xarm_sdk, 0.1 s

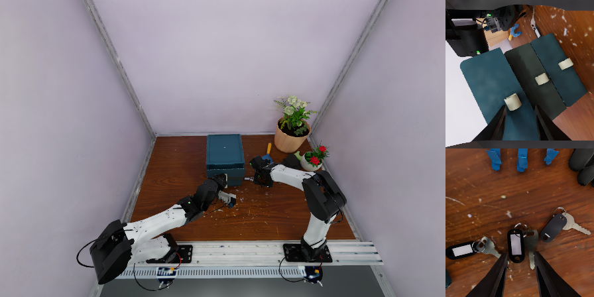R 350 -161 23, 35 -13 -93, -31 -95 2, 36. L 284 73 174, 83 -40 -38, -16 48 -86, 46. Camera -115 65 867, 65 0 -76, 0 -100 -1
right.set_servo_cartesian([349.7, -161.4, 23.3, 178.8, -21.7, -17.8])
right.set_gripper_position(342)
left.set_servo_cartesian([283.8, 73.2, 173.6, -113.5, 19.6, -124.1])
left.set_gripper_position(429)

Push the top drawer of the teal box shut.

right.set_servo_cartesian([356.3, -159.1, 15.8, 179.0, -23.7, -17.4])
right.set_gripper_position(311)
left.set_servo_cartesian([300.4, 61.8, 182.1, -112.1, 19.3, -127.6])
left.set_gripper_position(437)
